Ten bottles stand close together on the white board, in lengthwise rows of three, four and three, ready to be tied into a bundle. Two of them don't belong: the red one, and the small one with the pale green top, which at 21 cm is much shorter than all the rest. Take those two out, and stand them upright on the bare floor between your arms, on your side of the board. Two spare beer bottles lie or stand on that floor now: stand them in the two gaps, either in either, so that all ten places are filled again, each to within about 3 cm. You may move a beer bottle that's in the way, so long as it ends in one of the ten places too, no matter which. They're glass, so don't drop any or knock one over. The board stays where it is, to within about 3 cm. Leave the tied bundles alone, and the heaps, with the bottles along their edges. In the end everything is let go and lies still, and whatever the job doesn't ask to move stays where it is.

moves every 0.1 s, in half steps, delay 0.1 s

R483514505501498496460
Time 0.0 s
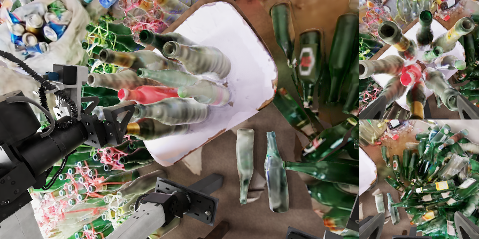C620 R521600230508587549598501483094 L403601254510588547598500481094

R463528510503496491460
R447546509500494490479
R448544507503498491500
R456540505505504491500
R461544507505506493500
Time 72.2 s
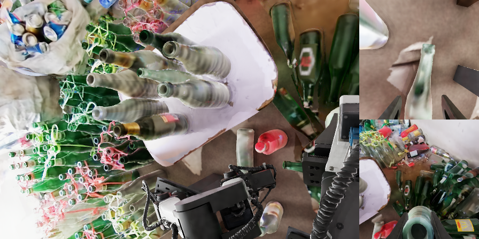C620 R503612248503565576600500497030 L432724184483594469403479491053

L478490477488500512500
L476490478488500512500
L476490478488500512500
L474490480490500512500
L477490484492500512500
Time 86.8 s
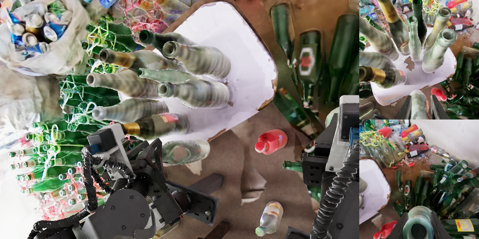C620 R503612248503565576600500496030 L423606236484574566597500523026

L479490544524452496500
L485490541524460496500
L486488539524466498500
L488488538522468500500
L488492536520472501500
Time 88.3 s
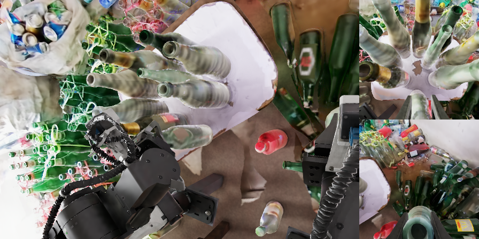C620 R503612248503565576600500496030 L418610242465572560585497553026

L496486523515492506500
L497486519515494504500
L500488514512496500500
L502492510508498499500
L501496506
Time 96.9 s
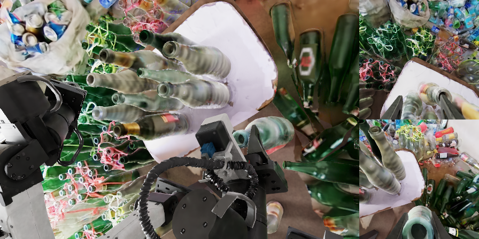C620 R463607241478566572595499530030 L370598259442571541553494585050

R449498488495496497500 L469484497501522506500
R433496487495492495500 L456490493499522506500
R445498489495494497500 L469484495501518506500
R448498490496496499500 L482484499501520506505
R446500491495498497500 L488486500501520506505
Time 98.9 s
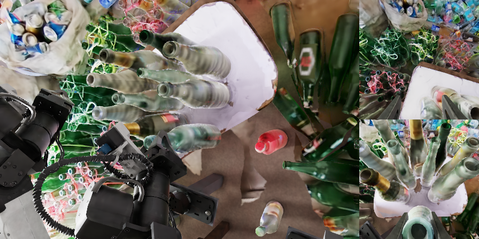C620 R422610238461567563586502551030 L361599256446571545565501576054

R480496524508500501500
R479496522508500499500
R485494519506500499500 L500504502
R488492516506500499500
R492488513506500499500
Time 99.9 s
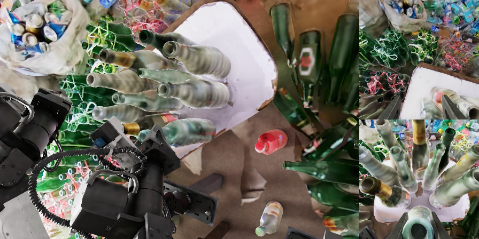C620 R419610240460566564585501552030 L360599257446571546565500576054

R501496506
R501496504
R500496502
hold
hold
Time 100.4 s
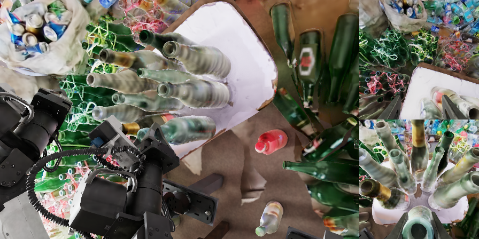C620 R419609241461565565586500552030 L360599257446571546565500576054

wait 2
R493502509498500502500
R489502518499500504500
R482504527499500506500
R477504532497498509500
R478506536497498509500
R476506538497498507500
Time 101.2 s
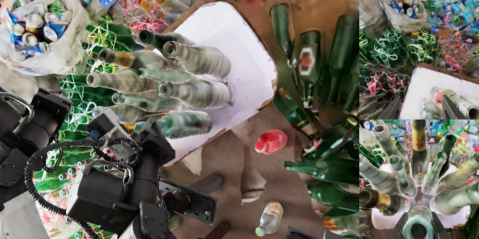C620 R416610245461565566586500551030 L360599257446571546565500576054

R477510530497496507500
R478512526497496505500
R483514517497496505500
R488514512497496505500
R493512505499496504500
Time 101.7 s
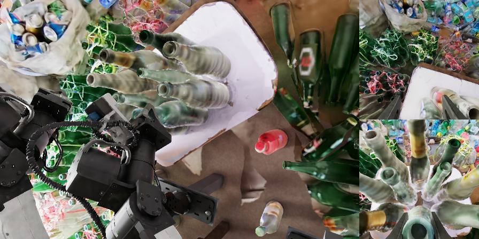C620 R412613251461565566586501550030 L360599257446571545565500576054

R496510503499496504500
R498514500497496505500
R500522498496496503500
R502528498494496501500
R503532495494496501500
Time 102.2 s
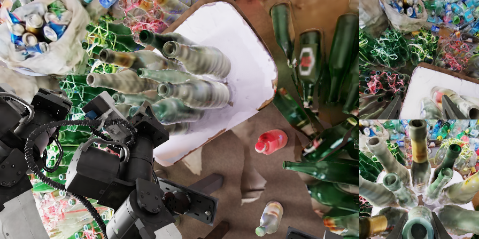C620 R411612252459562567586502550030 L360599257446571545565500576054

R505532495494496499500
R505532493492496499500
R505526493492496499527
R505526493494496499527
R509530490491496497516
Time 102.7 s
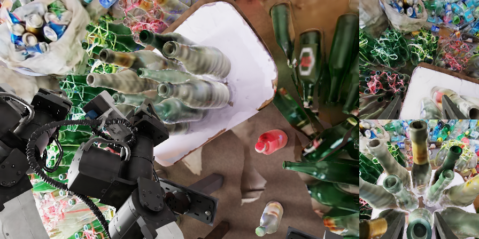C620 R410612253458560568586503550048 L360599257446571545565500576054

R516542485487496492500
R517548483484496490500
R515542481486496490500
R519522470488496490500
R526502461490498489500
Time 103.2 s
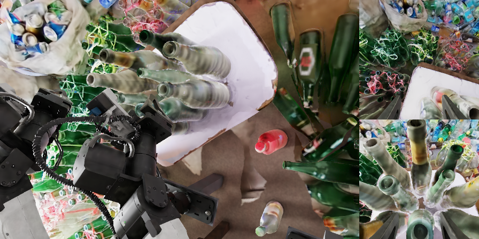C620 R410614253458561567586504551056 L360599257446571545565500576054

R533478454492498491500
R536462447493498493500
R539452443495500493500
R537444439495500495500
R529436442
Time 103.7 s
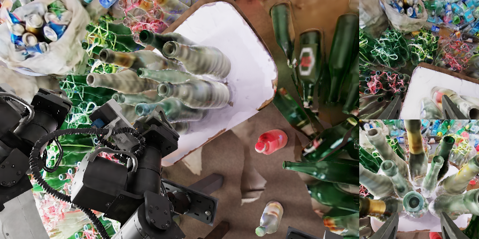C620 R417610247460565564586502551056 L360599257446571545565500576054

R525430445
R518438461500502502500
R513448471503504504500
R509468482500506502500
R506478489500506502500
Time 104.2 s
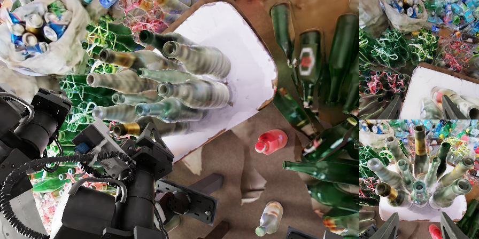C620 R420600240457564564584503554056 L360599257446571545565500576054

R505482493500506502500
R505482495500506502500
R503482495500506502500
R503482495500506502500
R503484495502506502500
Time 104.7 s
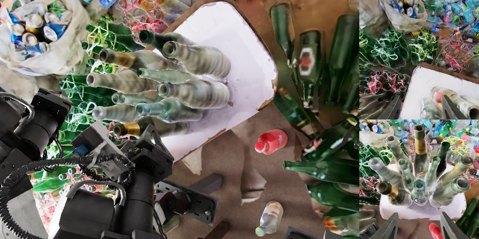C620 R420599239457564563584503554056 L360599257446571545565500576054

R502494498
hold
hold
hold
hold
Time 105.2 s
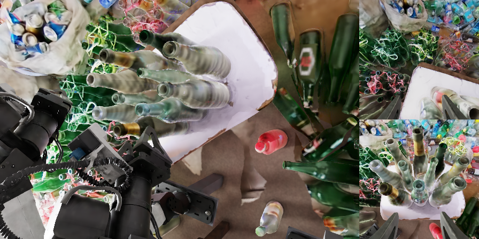C620 R420598238459564565586503552056 L360599257446571545565500576054

hold
hold
hold
hold
hold
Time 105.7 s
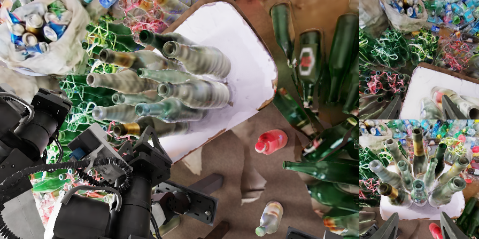C620 R420598239459564565586503551056 L360599257446571545565500576054

hold
hold
hold
hold
hold
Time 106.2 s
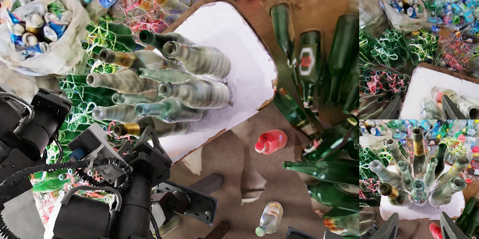C620 R420598238459564565586503551056 L360599257446571545565500576054

hold
hold
hold
hold
hold
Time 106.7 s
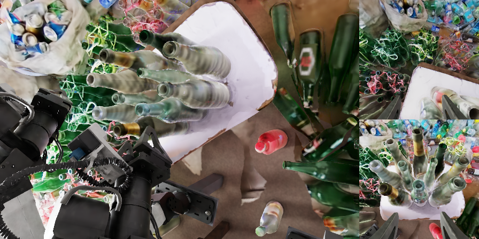C620 R420598238459564565586503551056 L360599257446571545565500576054

done
